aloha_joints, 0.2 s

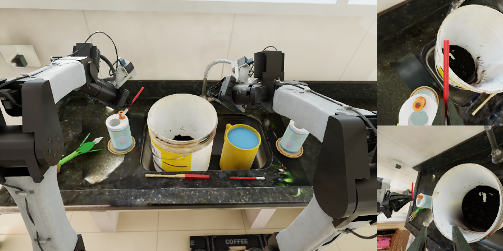R joints 3 90 67 -15 -37 28, 428 -108 274, 60 63 -49, 17 -70 -70, 34. L joints 2 110 90 -41 29 31, 468 158 207, 43 -48 -77, -63 -76 12, 5. Camera -120 6 702, 70 -6 -71, -4 -100 4
[0.027, 1.918, 1.568, -0.724, 0.512, 0.534, 0.05, 0.049, 1.572, 1.164, -0.254, -0.642, 0.488, 0.37]

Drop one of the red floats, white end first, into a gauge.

[-0.018, 1.878, 1.559, -0.672, 0.579, 0.569, 0.00, 0.089, 1.582, 1.165, -0.238, -0.585, 0.598, 0.37]
